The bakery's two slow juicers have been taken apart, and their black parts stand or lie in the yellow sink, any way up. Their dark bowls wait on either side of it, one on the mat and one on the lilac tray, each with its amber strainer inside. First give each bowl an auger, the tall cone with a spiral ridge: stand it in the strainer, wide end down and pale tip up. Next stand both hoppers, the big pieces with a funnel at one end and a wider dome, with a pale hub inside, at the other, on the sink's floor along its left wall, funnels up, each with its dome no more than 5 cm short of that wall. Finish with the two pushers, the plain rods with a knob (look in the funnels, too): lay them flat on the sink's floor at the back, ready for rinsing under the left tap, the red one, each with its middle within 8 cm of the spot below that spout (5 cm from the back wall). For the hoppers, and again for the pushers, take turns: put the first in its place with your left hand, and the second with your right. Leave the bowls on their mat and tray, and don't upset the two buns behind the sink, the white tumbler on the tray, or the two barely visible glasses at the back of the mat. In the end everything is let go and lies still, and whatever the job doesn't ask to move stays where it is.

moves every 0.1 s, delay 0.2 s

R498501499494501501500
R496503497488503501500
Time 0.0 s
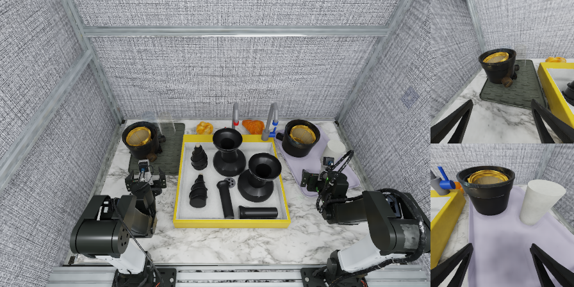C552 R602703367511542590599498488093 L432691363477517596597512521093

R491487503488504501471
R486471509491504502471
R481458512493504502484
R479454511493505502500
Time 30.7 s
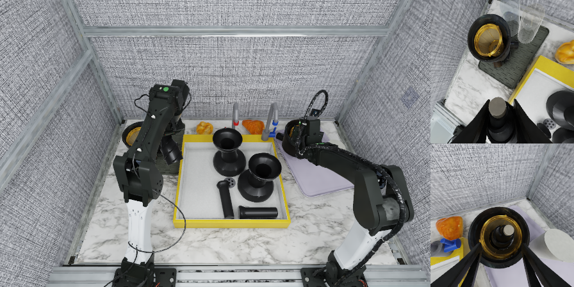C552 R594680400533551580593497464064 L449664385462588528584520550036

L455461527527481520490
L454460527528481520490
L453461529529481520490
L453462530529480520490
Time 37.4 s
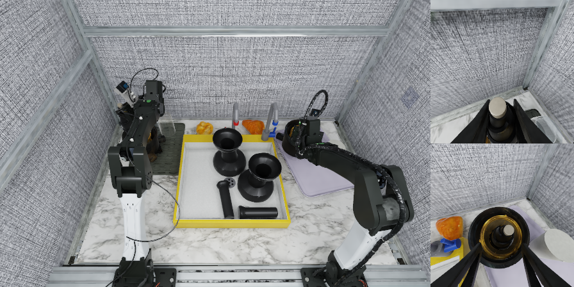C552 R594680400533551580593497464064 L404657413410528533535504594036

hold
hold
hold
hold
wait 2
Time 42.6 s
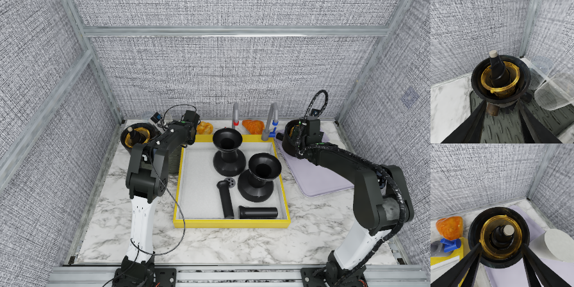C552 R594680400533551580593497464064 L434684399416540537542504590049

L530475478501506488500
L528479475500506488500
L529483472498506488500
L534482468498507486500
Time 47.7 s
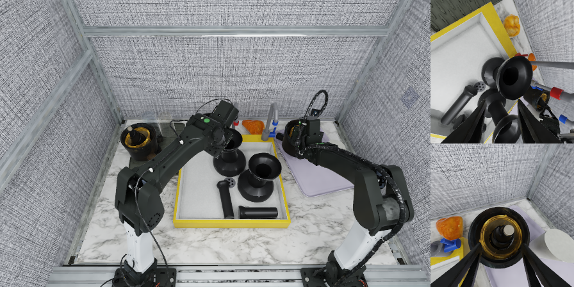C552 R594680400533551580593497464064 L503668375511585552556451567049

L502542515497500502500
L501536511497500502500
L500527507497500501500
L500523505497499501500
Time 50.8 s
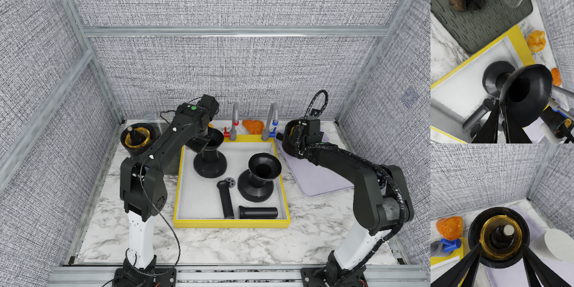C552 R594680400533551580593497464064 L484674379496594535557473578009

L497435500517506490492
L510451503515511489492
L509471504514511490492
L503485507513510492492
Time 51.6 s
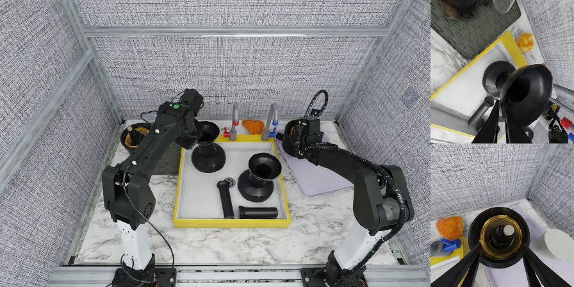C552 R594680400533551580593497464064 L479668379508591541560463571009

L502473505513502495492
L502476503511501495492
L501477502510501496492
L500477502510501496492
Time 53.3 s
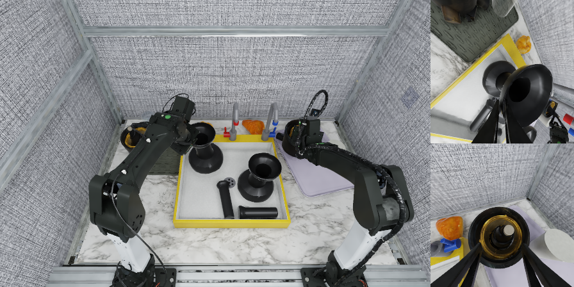C552 R594680400533551580593497464064 L476668377511587548560456567009

L502497502
L501499502
hold
L501502500
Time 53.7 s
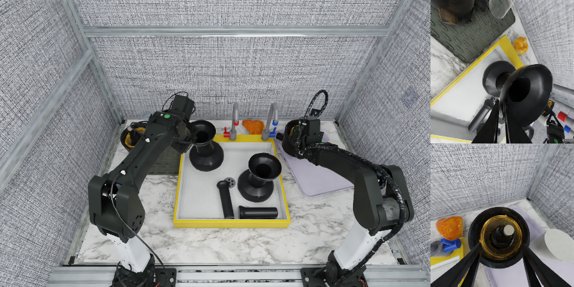C552 R594680400533551580593497464064 L476667378512586549560454566009

L501502500
L500502500
L500502500
L500502500
L500502500
L500502500
L500502500
L500503500
L501502500
L500503500
L500503500
R495507490494501504500 L498507497498500501492
R489513480489502507500 L496511495496501502492
R481511469486502512486 L497519497497501502492
R475503461486501516486 L498526500498500501492
R478493464490501515492 L498528501
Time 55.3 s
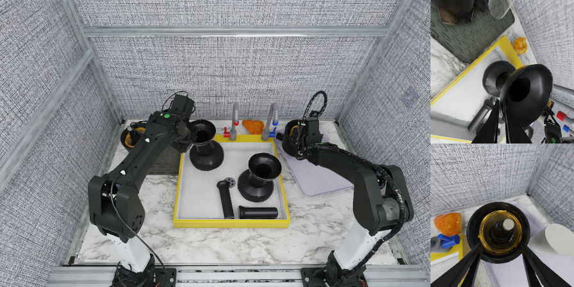C552 R593683397532556576593498463061 L476667378512586550560454566009

R481484461493501515500 L497526500
R482483459494501514500 L498520500
R481485453493501514500 L497520499500500501492
R486492462493501511500 L497515498
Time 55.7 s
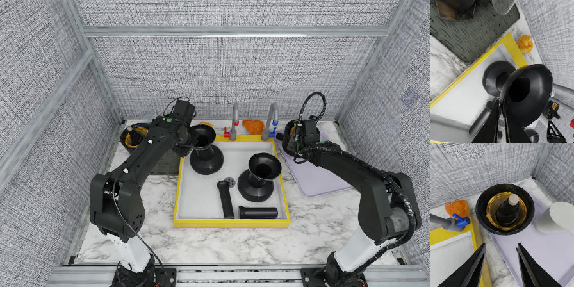C552 R586682388524567570592506462051 L476673378511587548560456567009

R488499458492501510500 L497512498
R489504454490501510500 L497511498499500501492
R487502447489500511500 L497512497
R489499456492500509500 L496512496
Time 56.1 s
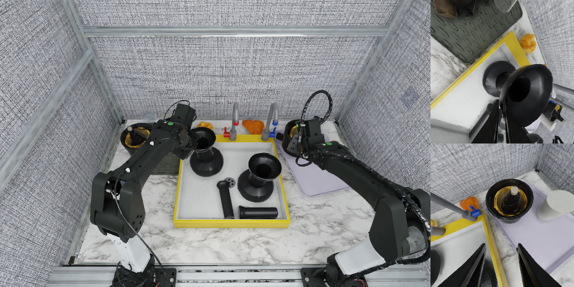C552 R581676378517570569591516462051 L476676378511587548560456567009

R490498456491501510500 L496514495
R488502453489501511500 L496514494
R486504447487501512500 L496514494498500501492
R489504454488501510500 L496511494
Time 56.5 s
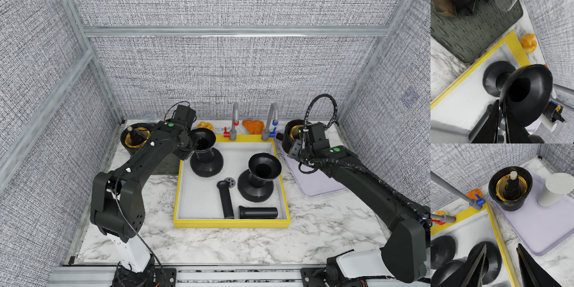C552 R577672367509574566589523462051 L476678378511587547560456567009

R486502455487501512500 L496508496
R482501456484501513500 L496506496
R481498458485501513500 L496506496
R477488461486501516500 L496506496498501501540
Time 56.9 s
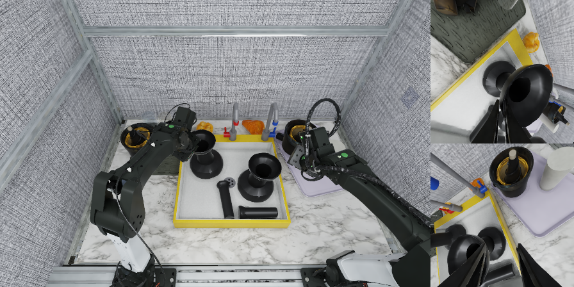C552 R572671356501580560586530459051 L476679377511588547560457567009

R475482463486501519500 L496507495498500501540
R475481468487501519500 L496506494498500502530
R478484473489501518500 L496508491496501502500
R485499481491501512500 L494502483494501503500
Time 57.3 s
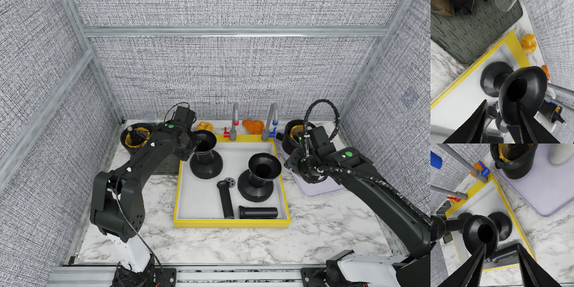C552 R564667348488585552581539456051 L476679379512587549559454566047

R490512487492502507500 L493494478493501504500
R494513490494501504500 L491483471493500503500
R497512492495500502500 L492473468493500503500
R498508493496500501500 L493461473497503503500
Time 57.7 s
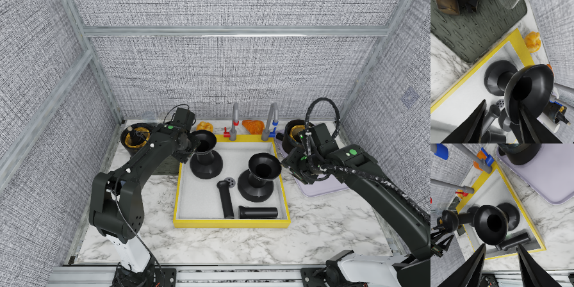C552 R560665345478585548575546452051 L475680375511588545560458568050

R499505495497500501500 L495454478499505504500
R499506495 L495463483500506504500
R499505495 L494474486499512507500
R500505495 L492484489499518510500
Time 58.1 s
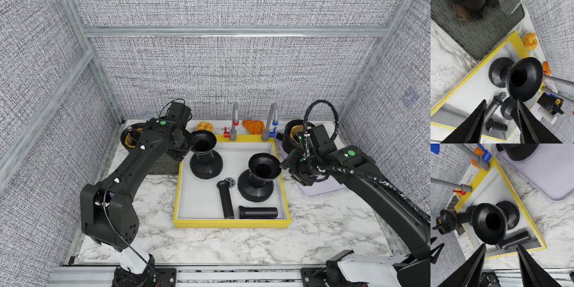C552 R559666344477586546574546451051 L473668370511588546562458566050

R500504496 L491487494499523512500
R500503496 L489486498501525513500
R500502497 L489487500501526513500
R501501498 L490490502501527513500
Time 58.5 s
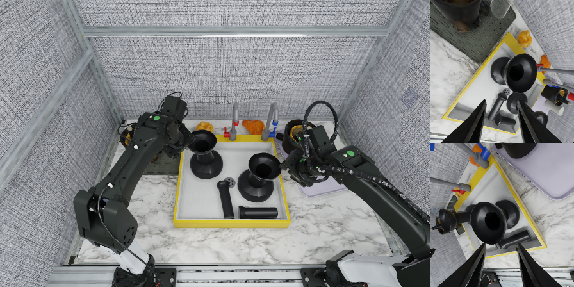C552 R559667344477586545574546450051 L471661368512588546574462555050

R501501498 L488492501501528512500
R501501498 L486495500501528512500
R501501499 L482497497503528511500
L481496493505528511500
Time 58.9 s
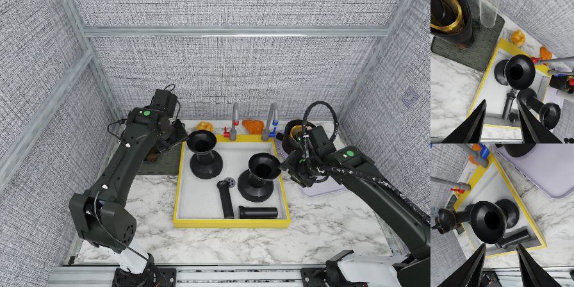C552 R559667343477586545574545450051 L466657370513587548589468533050

L478495487508529509500
L477494481510529509500
L476494477513529508500
L476495475514529507500
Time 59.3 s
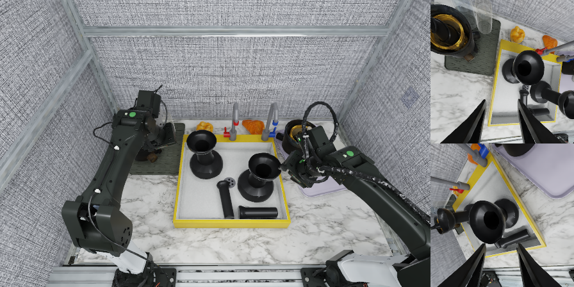C552 R559667343477587544574545450051 L457656367516586548597476510050

L487497484511523505500
L489499484511522505500
L490501484510521504500
L491504483508518503500
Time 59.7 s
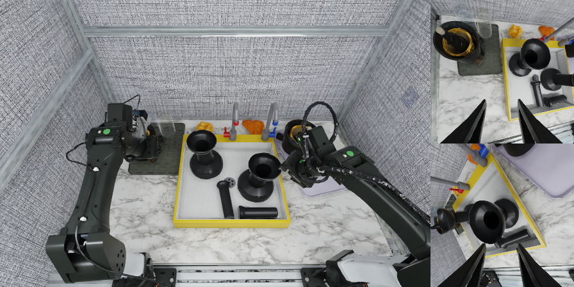C552 R559667343477587544574545450051 L447655359521582554598483488050

L489501485509515504500
L494501487508515503500
L493502488507513503500
L496501493505511502500
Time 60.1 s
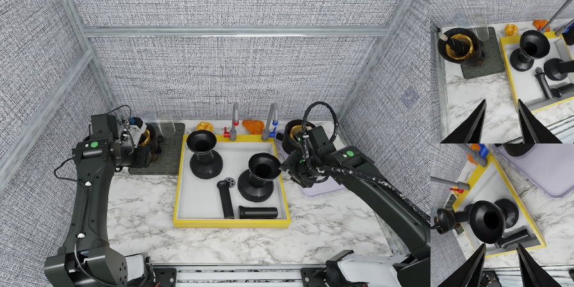C552 R559667343477587544574545450051 L442656353525578557596488474050

L498502495504508501500
L499502497502506500500
L497503497501504500500
L497502497501503500500
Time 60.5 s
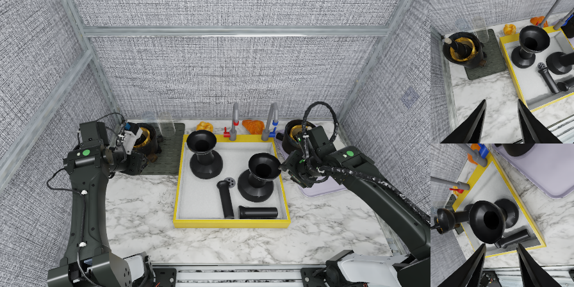C552 R559667343477587544574545450051 L438657349526576559594493467050

L497503496
L497503496500503500500
L498503497
L502503498
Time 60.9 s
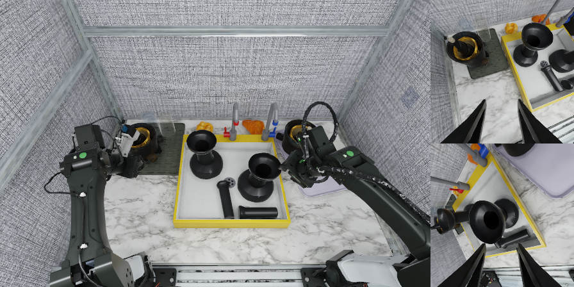C552 R559667343477587544574545450051 L436657348525576560594496466050

L504503498499502498500
L505503498499502498500
L505503498499502497500
L505502499499502497500
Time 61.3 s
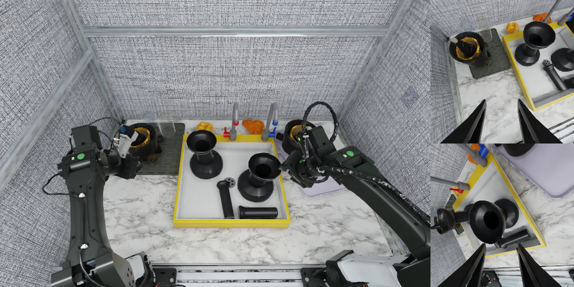C552 R559667343477587544574545450051 L434658348524576560594498466050

L505502500499502497500
L504502500
L503502500
L502503500
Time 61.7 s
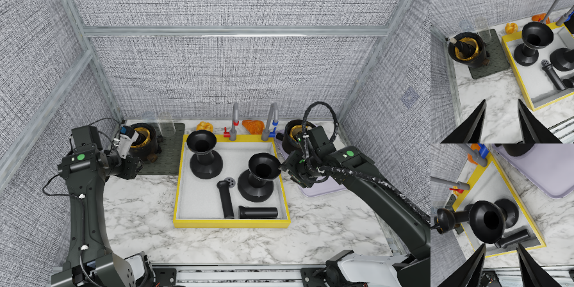C552 R559667343477587544574545450051 L435657348525576561594497465050

L501503500
L500503500
hold
hold
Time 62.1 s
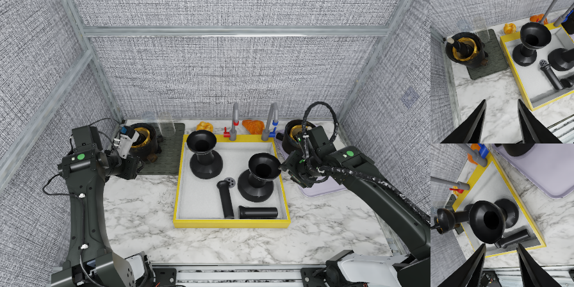C552 R559667343477587544574545450051 L436658348527576560593495464050

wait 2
R496505508503500501500
R492511516506500502500
R489523521505500502500
R488531523504500502500
